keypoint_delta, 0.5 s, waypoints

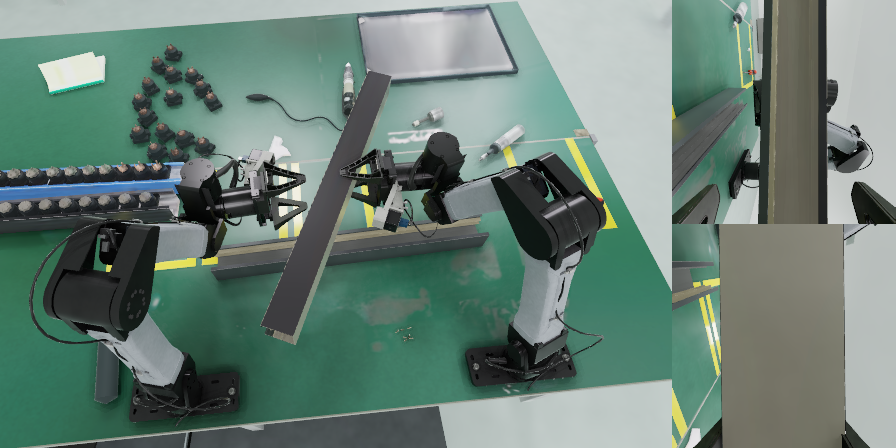R 9 646 465, -99 -3 -11, 3 -100 -1, 57. L -78 648 440, 98 4 19, 4 -100 2, 88. Camera 837, -1 87 50, 100 2 0

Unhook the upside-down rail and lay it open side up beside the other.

R501502499501460501498541503 L501500499500505500500496500
